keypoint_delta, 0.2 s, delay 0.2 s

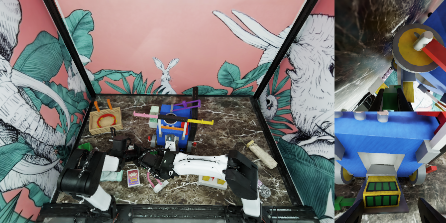R 32 773 380, 19 61 77, 98 -10 -16, 76. L -80 834 403, 83 43 36, 9 -74 66, 18. Camera 888, 0 77 63, 100 -1 0

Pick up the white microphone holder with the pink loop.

R484461453478527465472526496 L503477518496533473497506483
